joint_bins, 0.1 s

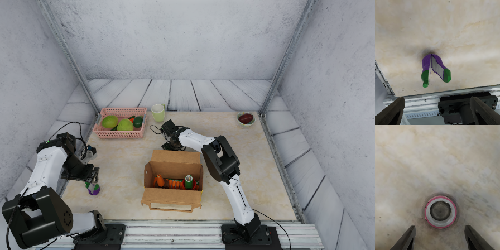R joints 39 130 100 -36 0 1, 412 32 41, 32 25 -91, 62 -78 0, 62. L joints 23 75 60 -75 0 31, 186 380 142, 0 -1 -100, -15 -99 1, 85. Camera -145 -56 875, 66 0 -75, 0 -100 1

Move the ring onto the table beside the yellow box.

128 128 128 128 128 128 172 128 128 128 128 128 128 237
